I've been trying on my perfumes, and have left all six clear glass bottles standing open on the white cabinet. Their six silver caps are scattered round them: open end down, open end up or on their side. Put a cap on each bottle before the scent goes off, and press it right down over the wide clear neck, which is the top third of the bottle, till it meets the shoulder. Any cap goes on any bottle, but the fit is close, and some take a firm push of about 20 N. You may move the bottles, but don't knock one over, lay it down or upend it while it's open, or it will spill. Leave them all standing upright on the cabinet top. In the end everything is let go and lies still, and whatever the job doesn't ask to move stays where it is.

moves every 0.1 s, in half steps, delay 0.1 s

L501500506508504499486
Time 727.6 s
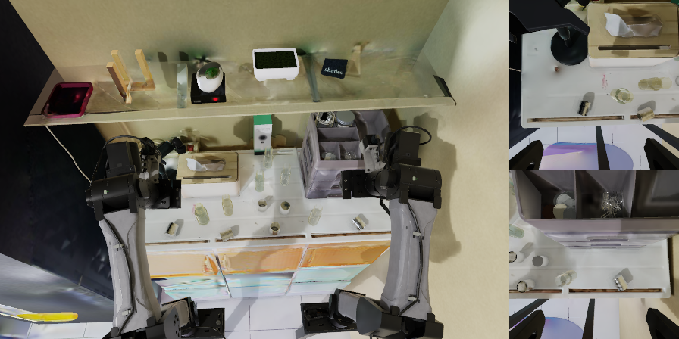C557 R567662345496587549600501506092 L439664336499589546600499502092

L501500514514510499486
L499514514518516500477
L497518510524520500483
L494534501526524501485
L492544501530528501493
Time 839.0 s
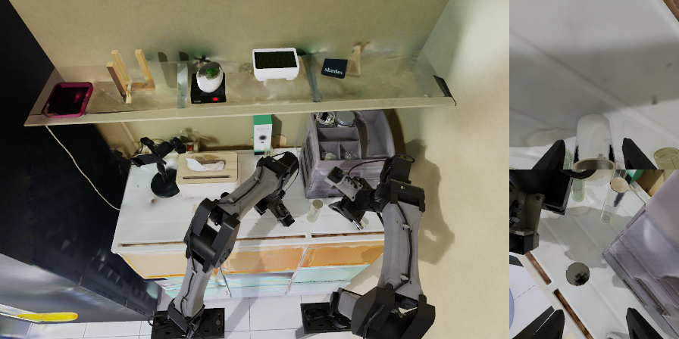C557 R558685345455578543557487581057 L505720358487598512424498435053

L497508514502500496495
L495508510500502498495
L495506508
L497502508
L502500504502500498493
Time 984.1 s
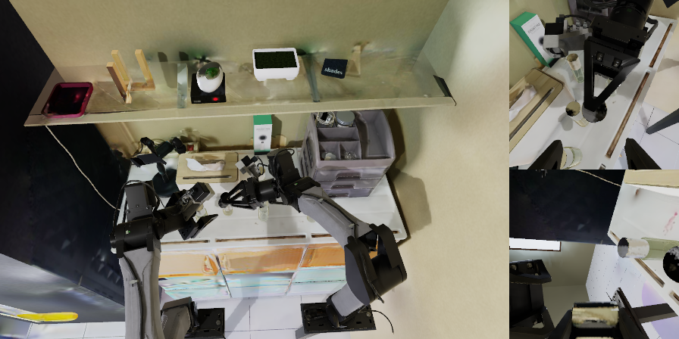C557 R479681341405528485524594524037 L469672331564555554557513419057

R487466489503490510490
R487466489503490510490
R487466489503490510490
R487466489505490511490
R487466489503490510490
R489470489503490510490
R493476491501492508490
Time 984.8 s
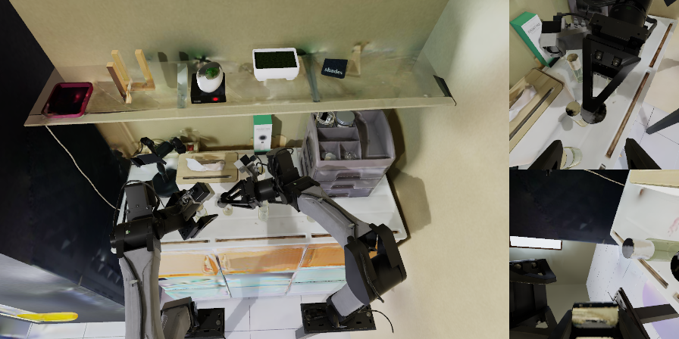C557 R478679341405527484522594525037 L469672331564555554557513419057

R493478491501492508490
R493478491501494508490
R493480493503494506490
R493480491503494506490
R493482491501494506490
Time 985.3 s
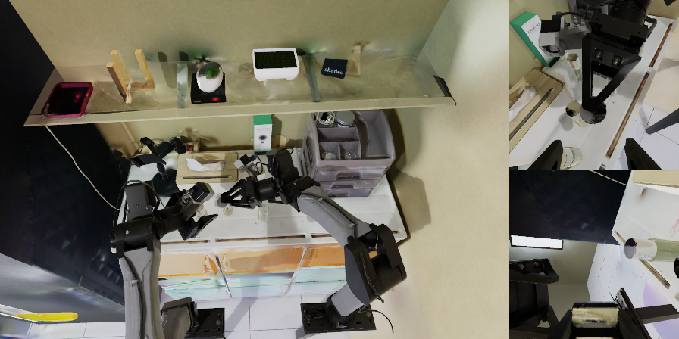C557 R478679341405526484521594525037 L469672331564555554557513419057

R493482491501494506490
R493480491503494506490
R493480491503494506490
R493480491503494506490
R495482491503494506490
R495482491503494506490
R495482493501494506490
R495482493501494506490
R495482493501494506490
R495484493501494506490
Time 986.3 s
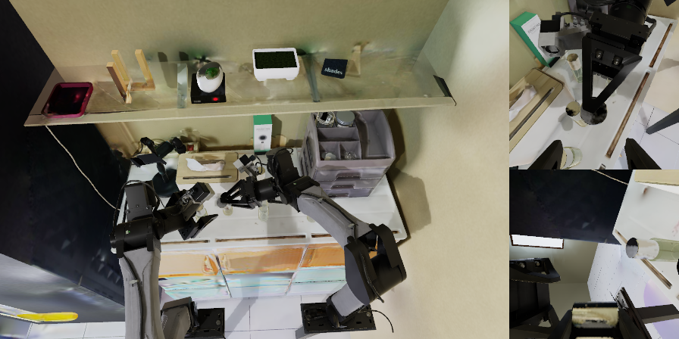C557 R478678341405525483521595525037 L469672331564555554557513419057

R496484496502496504490
R496484496502496504490
R496484496502496504490
R496486496502496504490
R496486496502496504490
R496486496502496504490
R496486496502496504490
R497486494502496504490
R496488496502496504490
R496490496
R498492498
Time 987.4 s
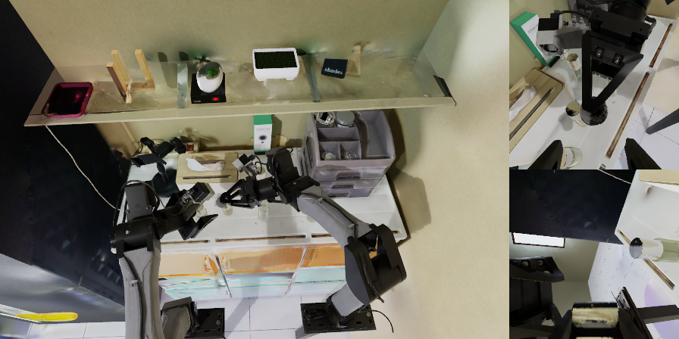C557 R478677340405524482519595526037 L469672331564555554557513419057

R498492498
R498492498
R498494498
R498494498
R498494498
R498496498
R498496498 L503498512504496500500
R498496498 L506498523506494501500
R498496498 L517504536506494501500
R498496498 L520508544508492501500
